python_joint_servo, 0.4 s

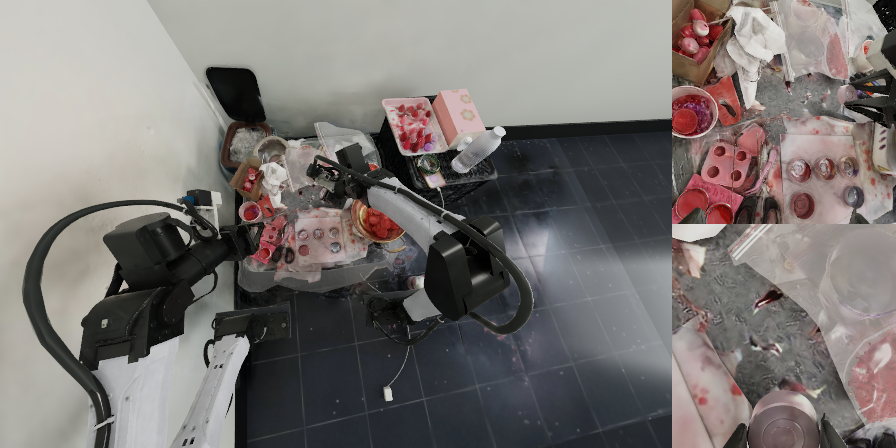R joints 20 106 71 -26 -19 -37, 391 -24 72, 32 47 -83, 87 -48 6, 37. L joints 4 51 52 -50 24 -6, 252 180 210, 64 -36 -68, -12 -92 37, 75. Camera 112 2 654, 28 -8 -96, -11 -99 5
right.servo_j([0.356, 1.845, 1.234, -0.461, -0.323, -0.639])
right.gripper.move(0.037)
left.servo_j([0.063, 0.885, 0.903, -0.865, 0.413, -0.105])
left.gripper.move(0.075)

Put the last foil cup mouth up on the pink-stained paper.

right.servo_j([0.322, 1.577, 0.925, -0.136, -0.503, -0.343])
right.gripper.move(0.032)
left.servo_j([0.036, 0.849, 0.758, -0.653, 0.593, -0.517])
